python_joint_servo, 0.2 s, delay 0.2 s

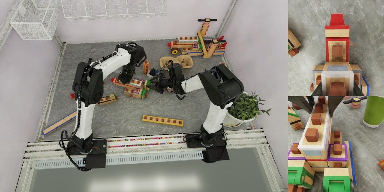R joints 25 105 40 28 -38 -26, 331 -36 62, 31 83 -46, 94 -35 2, 31. L joints -36 123 104 -74 -15 -106, 351 104 84, 10 26 -96, 94 -35 0, 31. Camera -163 7 844, 47 -1 -88, -6 -100 -2
right.servo_j([0.429, 1.827, 0.697, 0.495, -0.664, -0.457])
right.gripper.move(0.031)
left.servo_j([-0.623, 2.150, 1.810, -1.292, -0.270, -1.849])
left.gripper.move(0.031)

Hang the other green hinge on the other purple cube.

right.servo_j([0.443, 1.865, 0.724, 0.530, -0.655, -0.442])
right.gripper.move(0.000)
left.gripper.move(0.000)
